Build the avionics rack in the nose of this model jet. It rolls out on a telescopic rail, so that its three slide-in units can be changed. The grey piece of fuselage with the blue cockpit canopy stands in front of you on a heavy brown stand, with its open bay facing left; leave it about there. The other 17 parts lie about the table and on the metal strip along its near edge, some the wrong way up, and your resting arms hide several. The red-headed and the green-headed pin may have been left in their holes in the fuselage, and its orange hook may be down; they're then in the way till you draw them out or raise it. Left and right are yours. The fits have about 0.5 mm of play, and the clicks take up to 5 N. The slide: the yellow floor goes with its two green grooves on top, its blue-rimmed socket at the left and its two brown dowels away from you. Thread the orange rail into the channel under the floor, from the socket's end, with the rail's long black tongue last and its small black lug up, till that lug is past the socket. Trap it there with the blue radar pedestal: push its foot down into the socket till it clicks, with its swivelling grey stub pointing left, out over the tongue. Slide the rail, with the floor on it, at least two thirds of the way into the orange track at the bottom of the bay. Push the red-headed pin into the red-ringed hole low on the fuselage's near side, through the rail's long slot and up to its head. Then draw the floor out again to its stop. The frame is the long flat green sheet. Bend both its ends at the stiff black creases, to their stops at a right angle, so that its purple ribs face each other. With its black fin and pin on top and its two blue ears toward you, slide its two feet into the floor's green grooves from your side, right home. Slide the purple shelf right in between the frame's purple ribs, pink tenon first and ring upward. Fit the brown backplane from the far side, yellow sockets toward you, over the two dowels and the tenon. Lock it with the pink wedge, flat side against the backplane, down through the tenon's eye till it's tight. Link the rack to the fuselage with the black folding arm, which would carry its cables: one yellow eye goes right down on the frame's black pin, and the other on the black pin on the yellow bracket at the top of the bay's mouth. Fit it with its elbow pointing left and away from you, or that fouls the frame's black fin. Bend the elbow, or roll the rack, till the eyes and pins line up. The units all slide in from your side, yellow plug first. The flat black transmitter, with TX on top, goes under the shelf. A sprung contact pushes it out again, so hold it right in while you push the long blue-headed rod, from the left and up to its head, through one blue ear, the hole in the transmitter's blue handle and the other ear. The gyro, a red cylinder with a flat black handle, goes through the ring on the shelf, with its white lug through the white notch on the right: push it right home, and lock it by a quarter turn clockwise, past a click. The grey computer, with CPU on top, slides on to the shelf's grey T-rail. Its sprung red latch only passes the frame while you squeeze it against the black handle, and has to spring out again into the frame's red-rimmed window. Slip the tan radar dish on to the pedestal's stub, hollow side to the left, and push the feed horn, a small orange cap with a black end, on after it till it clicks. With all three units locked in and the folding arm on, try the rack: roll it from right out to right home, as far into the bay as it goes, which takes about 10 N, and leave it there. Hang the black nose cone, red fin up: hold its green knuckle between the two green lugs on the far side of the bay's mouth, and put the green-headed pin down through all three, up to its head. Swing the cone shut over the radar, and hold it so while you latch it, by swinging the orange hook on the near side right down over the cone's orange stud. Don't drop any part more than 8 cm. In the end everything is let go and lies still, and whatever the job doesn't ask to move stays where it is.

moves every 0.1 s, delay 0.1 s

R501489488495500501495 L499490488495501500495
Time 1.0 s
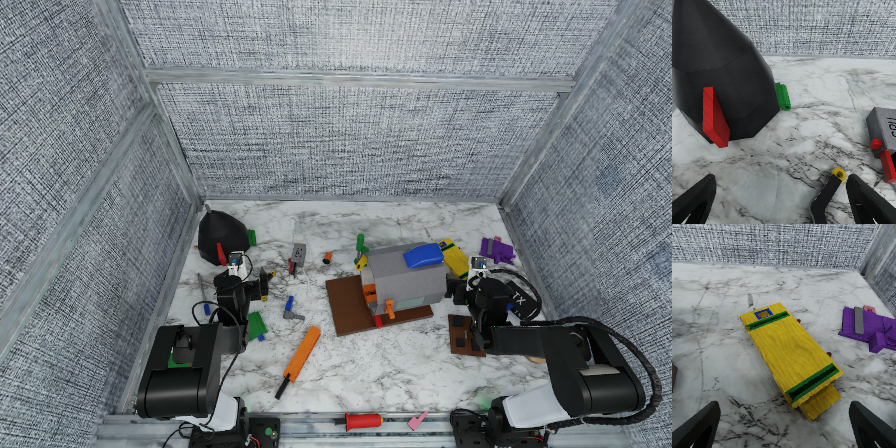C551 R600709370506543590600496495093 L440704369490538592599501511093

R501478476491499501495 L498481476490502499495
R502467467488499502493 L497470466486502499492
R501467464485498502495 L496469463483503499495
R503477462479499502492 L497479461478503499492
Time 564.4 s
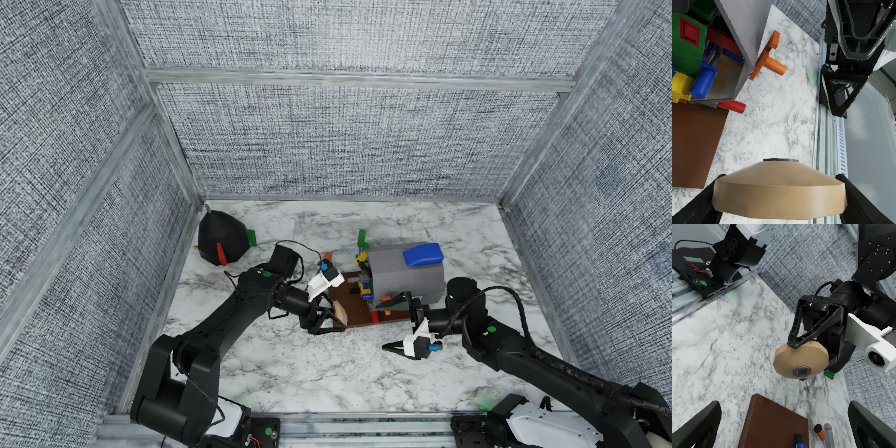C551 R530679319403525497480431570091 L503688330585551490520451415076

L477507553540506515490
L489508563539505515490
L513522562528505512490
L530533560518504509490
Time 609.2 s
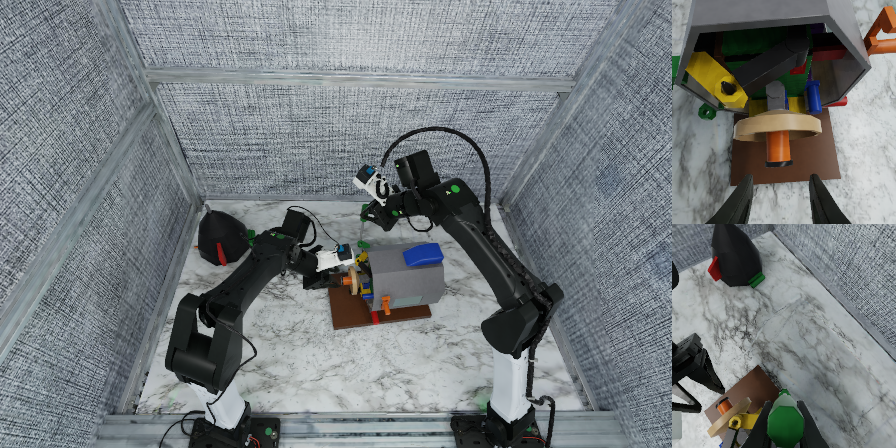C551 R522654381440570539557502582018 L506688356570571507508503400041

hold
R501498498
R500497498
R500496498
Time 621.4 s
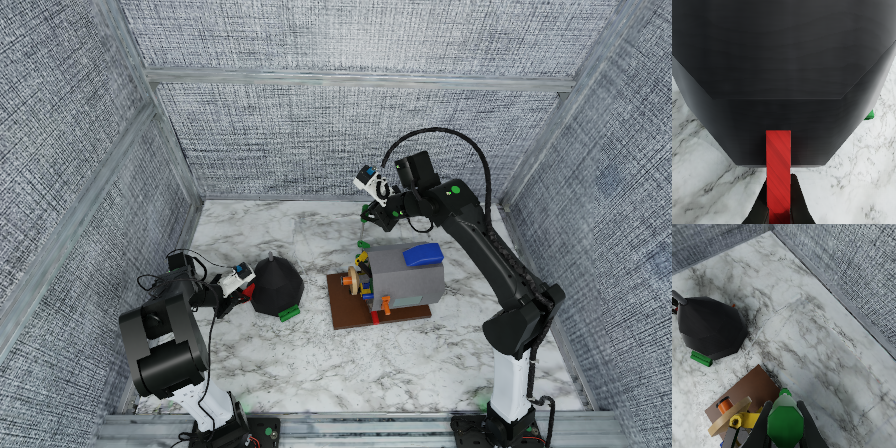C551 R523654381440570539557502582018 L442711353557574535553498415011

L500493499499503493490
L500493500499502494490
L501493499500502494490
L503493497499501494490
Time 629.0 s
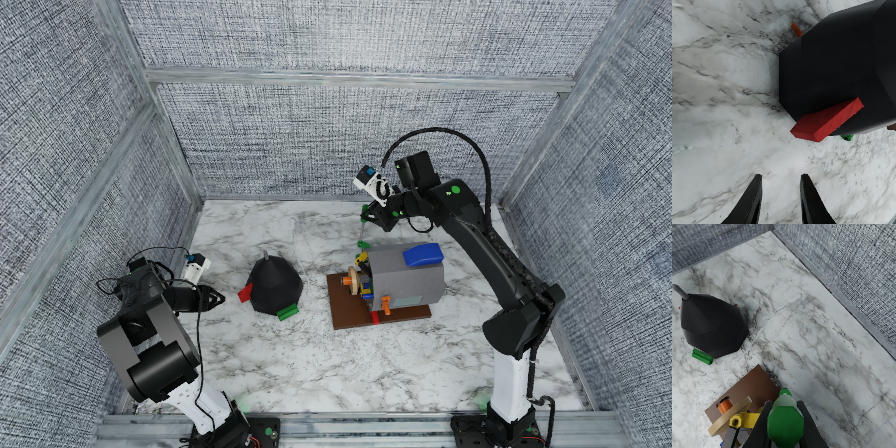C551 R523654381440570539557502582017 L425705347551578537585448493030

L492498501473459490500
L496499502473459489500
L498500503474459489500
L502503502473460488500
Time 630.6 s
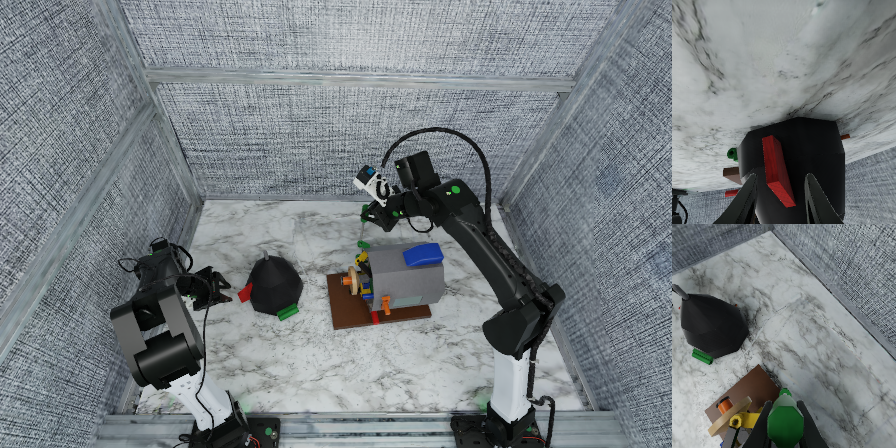C551 R523654381440570539557502582017 L434705353548584525469489595035

L508498496487477500500
L499501496493486501500
L497503496495491502500
L497504496497494502500
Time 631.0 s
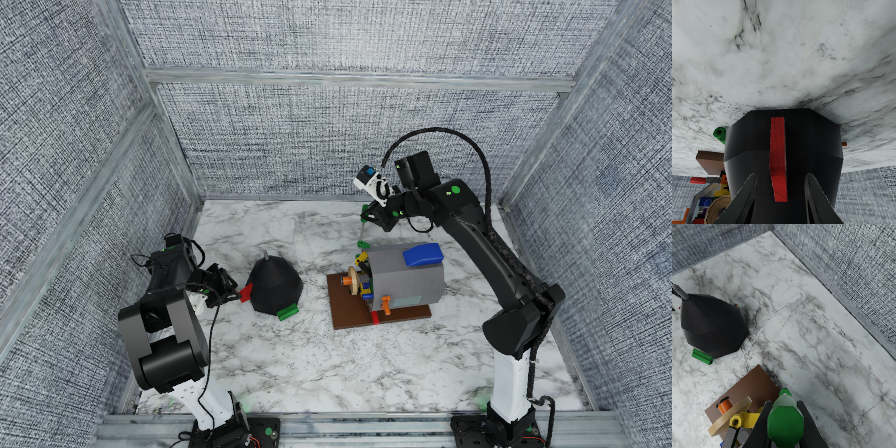C551 R523654381440570539557502582017 L438704353546586524451502587035

L498504496497496503500
L498502497499498502500
L498499499
hold
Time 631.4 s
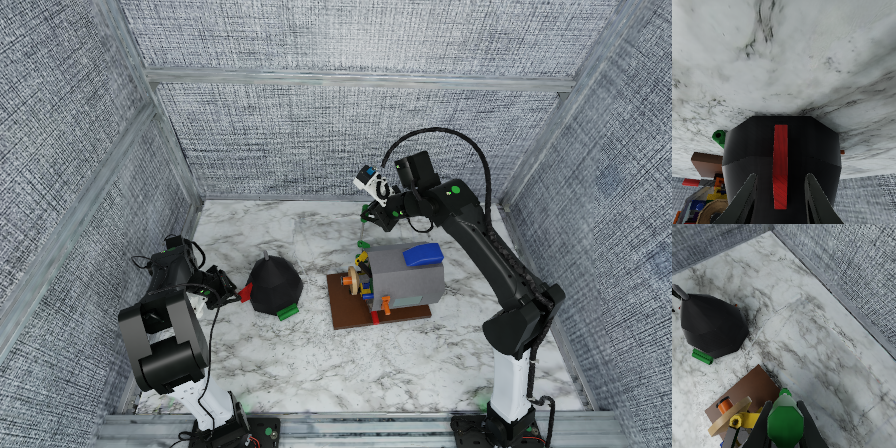C551 R523654381440570539557502582017 L438705352544587523447504585035

hold
hold
hold
L503504500
L504507501
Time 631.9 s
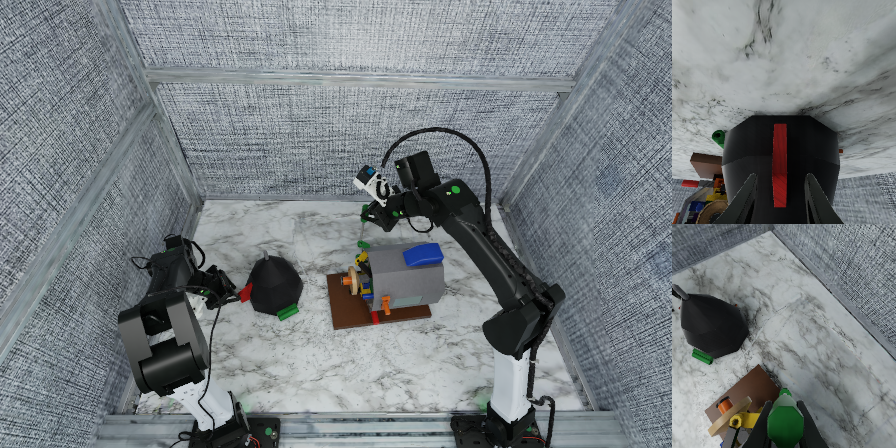C551 R523654381440570539557502582017 L437705352543587524447503585035

L506509502
L505509505
L506509505
L507510505
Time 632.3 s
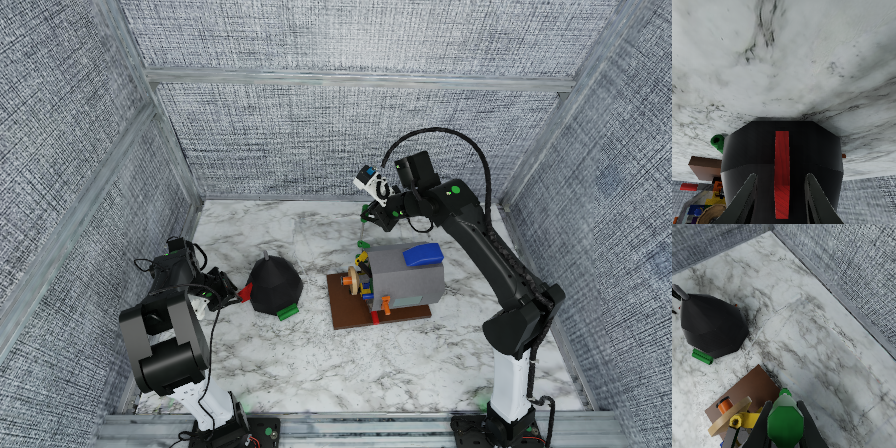C551 R523654381440570539557502582017 L438707352543587524447503584035

L506512505
L506512505
L505511504
L505513503
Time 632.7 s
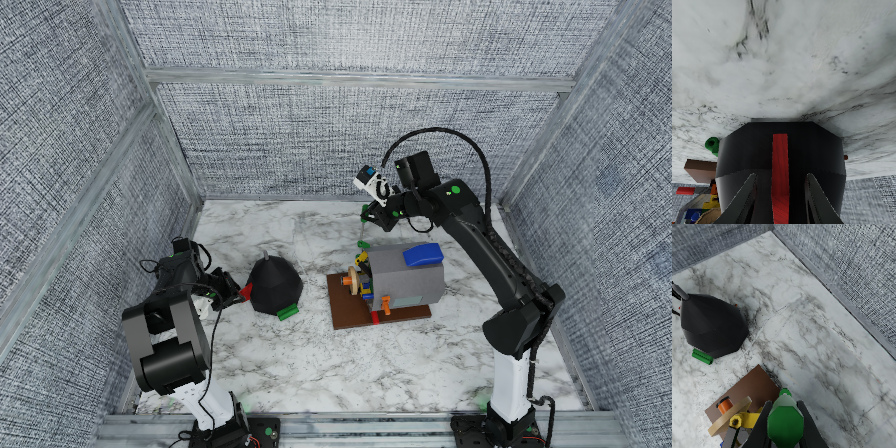C551 R523654381440570539557502582017 L440708353543587525447502585035

L505514503
L505514503
L504512502497500499500
L503510501497500499500
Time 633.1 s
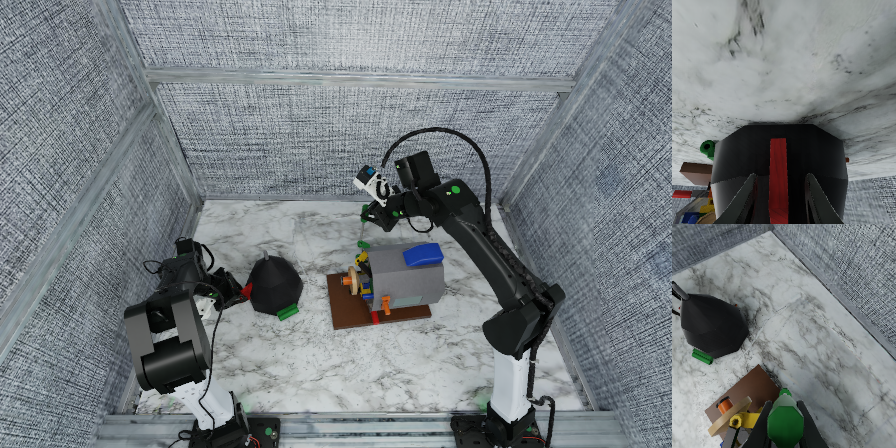C551 R523654381440570539557502582017 L441710354542587526446501584035

L502509500497500499500
L502509500497501498500
L502509500497501498500
L502507500
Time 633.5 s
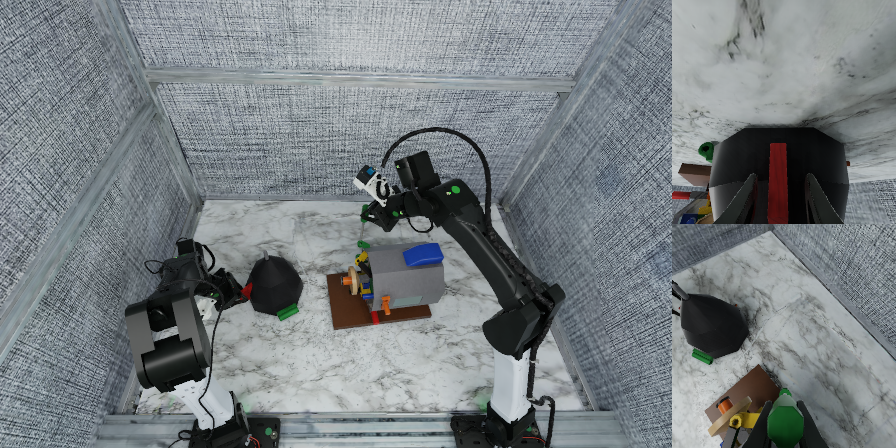C551 R523654381440570539557502582017 L441711354543587525446503584035

L502501501
L501498502
L501498502
L500498502
L500498502
L500498502
L500498502
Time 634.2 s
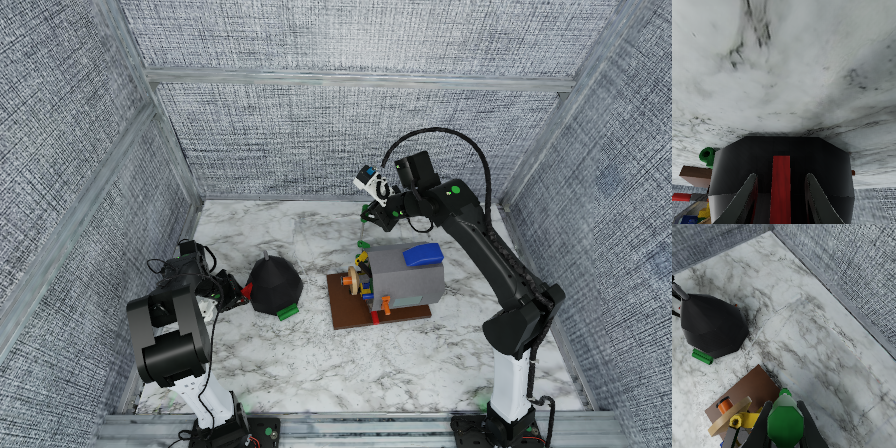C551 R523654381440570539557502582018 L441713354543587523446504584035

hold
hold
hold
hold
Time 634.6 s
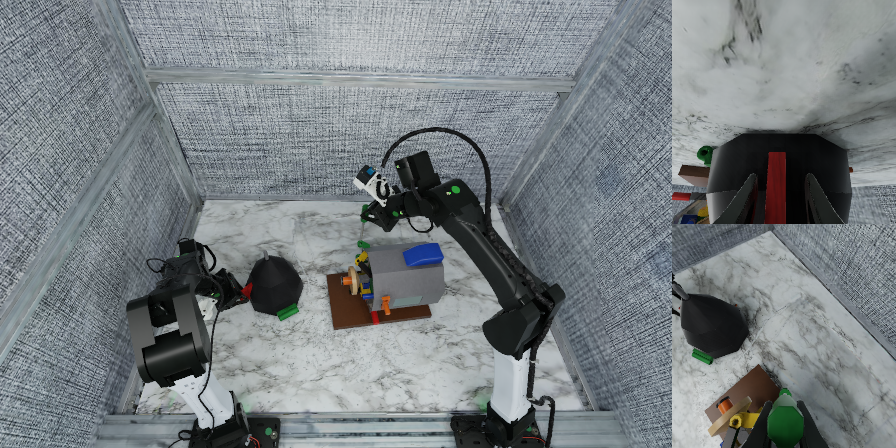C551 R523654381440570539557502582018 L441712355544587523447504585035

L500500499500500500465
L500500499500500500465
L500500499500500500486
L500500500500499500490
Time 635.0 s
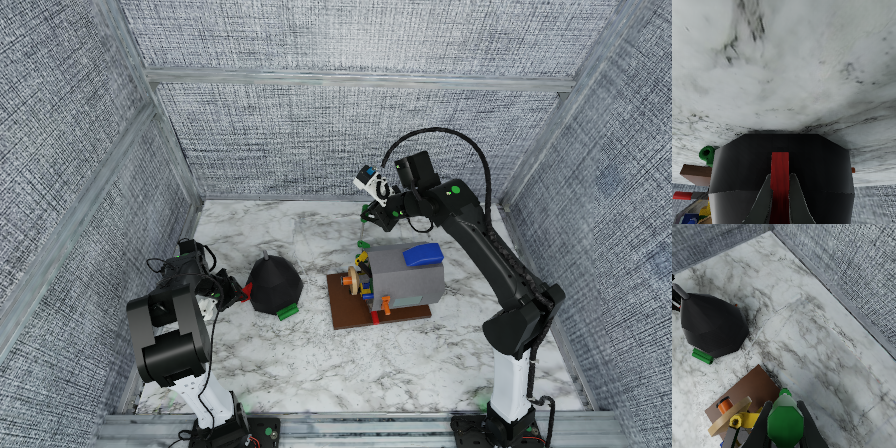C551 R523654381440570539557502582018 L441712354544587523447504585011

L500500500500499500490
L500500500500499500490
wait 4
L500491500
L500482500
L500473500501500501490
L500465501
L502461504509508504490
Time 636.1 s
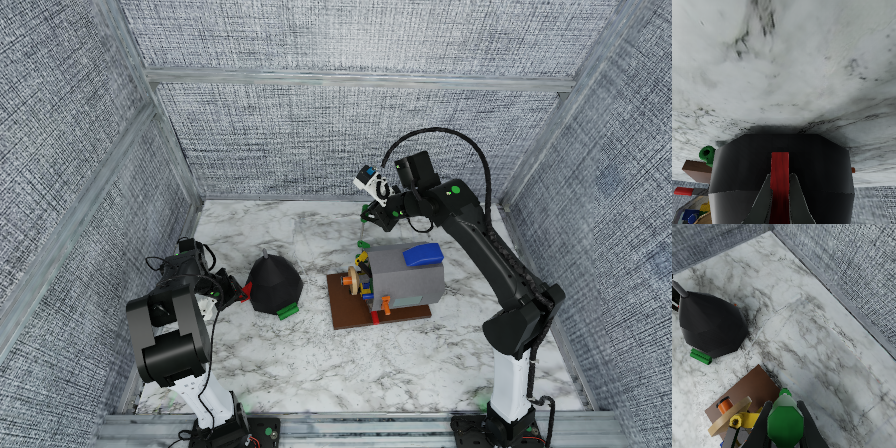C551 R523654381440570539557502582018 L441710354544587522446506584011

L505460506515514505490
L508466506519519507490
L510471507521522507490
L510474510523523507490
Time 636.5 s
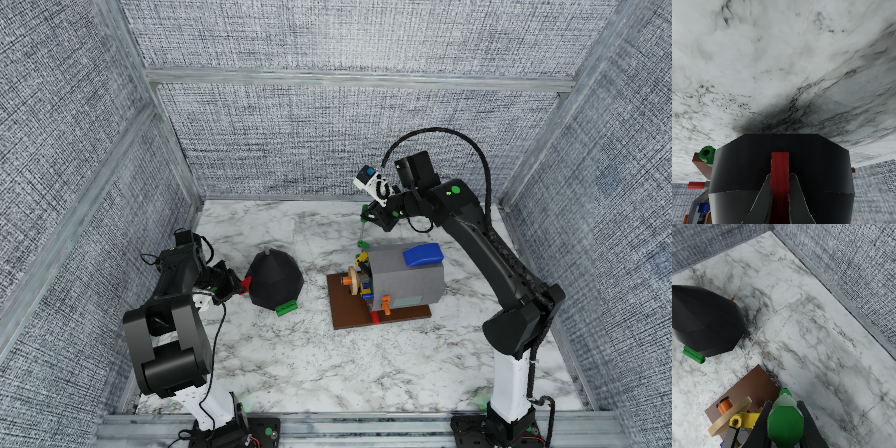C551 R523654381440570539557502582018 L442702355543586526455495589011

L510475511524524507490
L511476511525524506490
L512476511526524506490
L513477511526525506490
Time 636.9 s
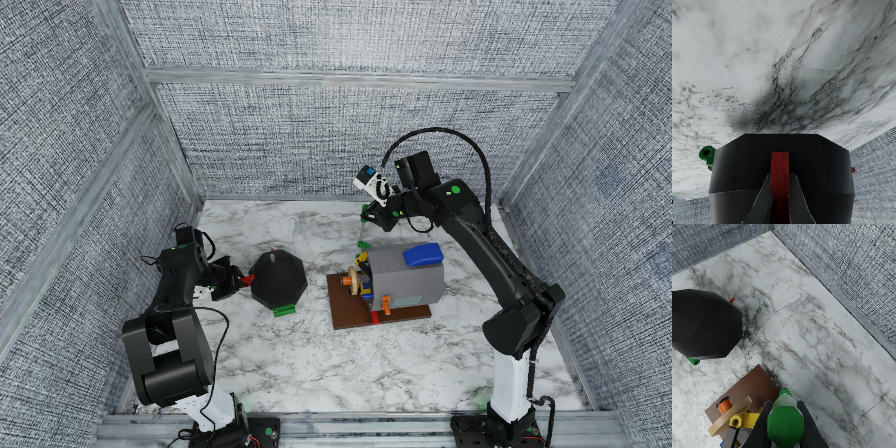C551 R523654381440570539557502582018 L444697356543584532475477594011

L513476512526525506490
L513475513527525506490
L513475512527525506490
L513474512528525507490
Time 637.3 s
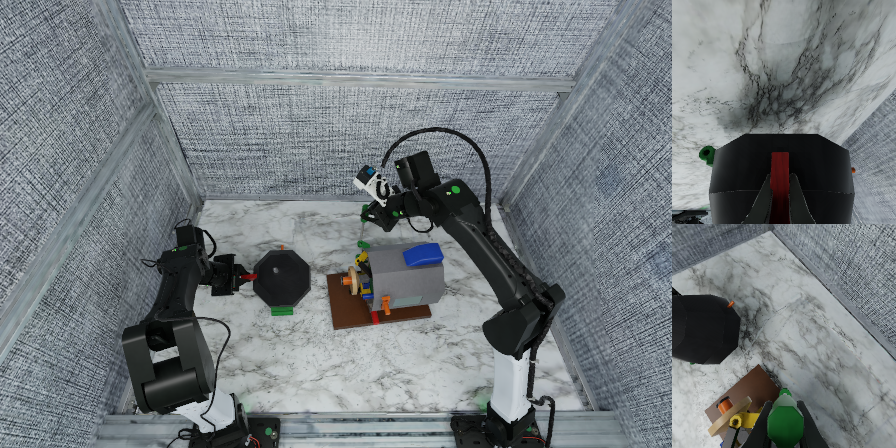C551 R523654381440570539557502582018 L447694358546580538496459591011

L513473512528525507490
L513473512528526507490
L513473512528526506490
L514472512529526506490
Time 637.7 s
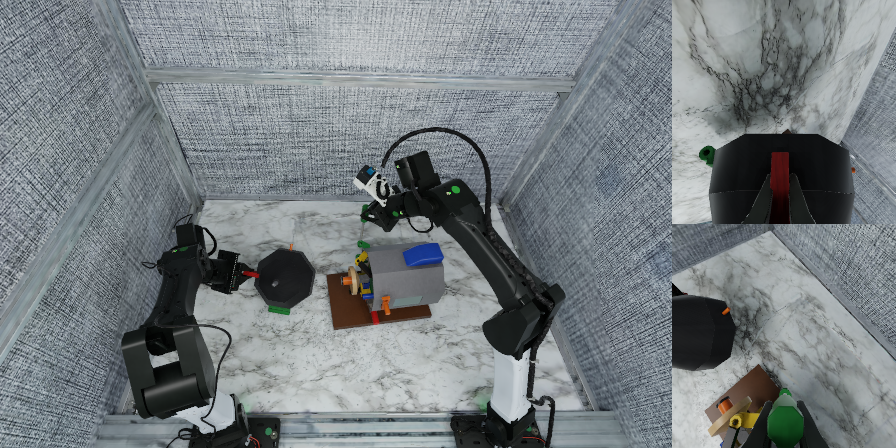C551 R523654381440570539557502582018 L449691360550575543518443580011

L514470513530526507490
L514469514530525507490
L513467514531525507490
L513465515531525507490
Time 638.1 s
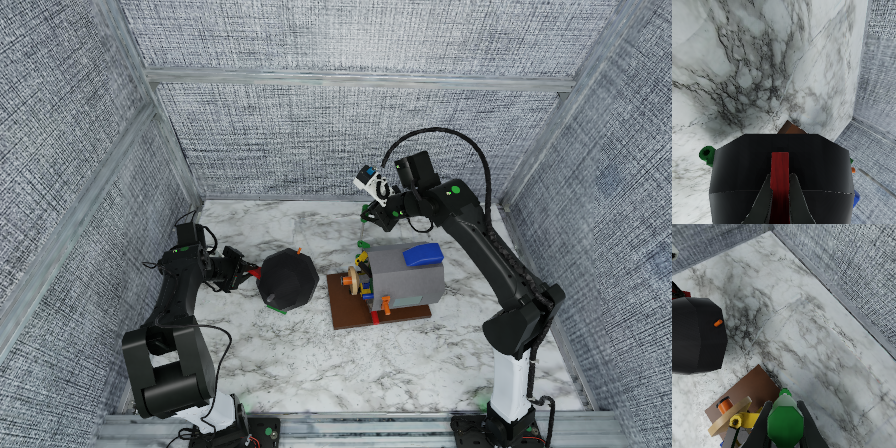C551 R523654381440570539557502582018 L452688361556570544537431563011

L512464516532526507490
L512464517532526507490
L513466516531526506490
L515471513529526506490
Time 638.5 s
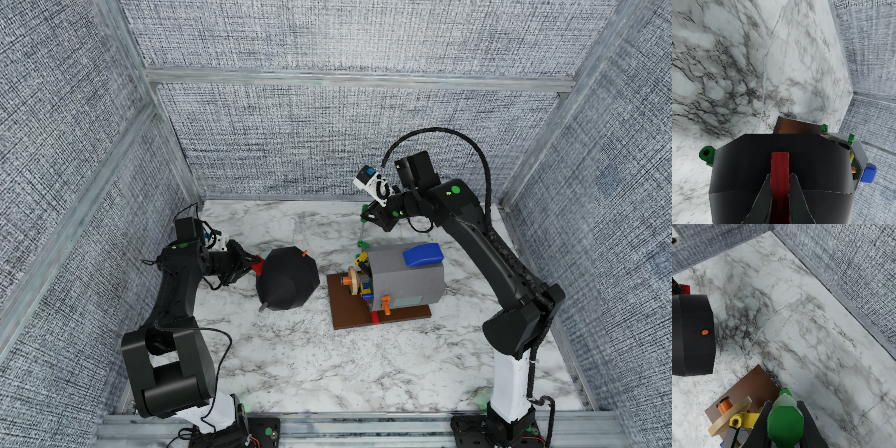C551 R523654381440570539557502582018 L454682364561564547552423536011

L516474510528526506490
L518476507528526505490
L519476506529525505490
L521476504529525505490
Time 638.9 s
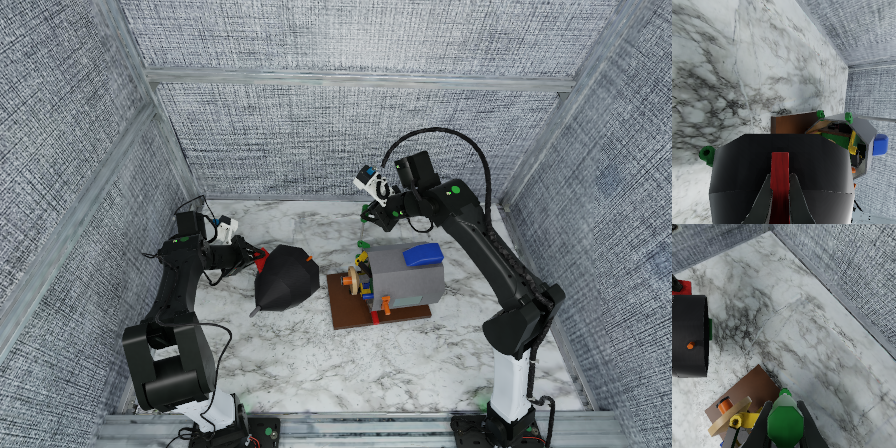C551 R523654381440570539557502582018 L457679366568558545562422507011

L523476503529525505490
L526477501530525504490
L527478499530524503490
L529480496530524503490
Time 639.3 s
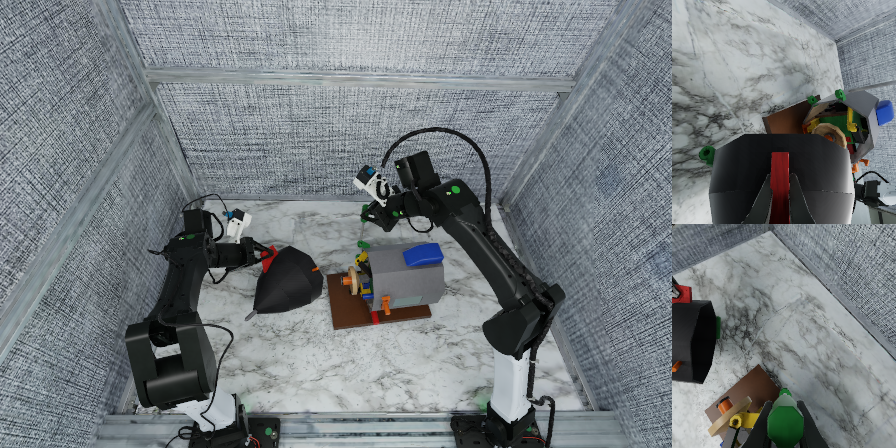C551 R523654381440570539557502582018 L463676366574553541565427478011

L531482494531524502490
L532483491531524502490
L532483489531524502490
L530480489533523502490
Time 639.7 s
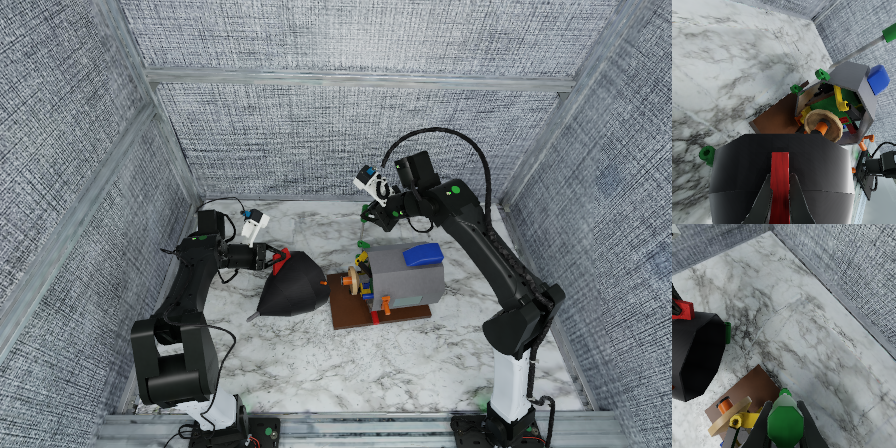C551 R523654381440570539557502582018 L472677363581549533558437449011

L528479488534523501490
L526479488534523501490
L524480489534524501490
L522481489533524500490
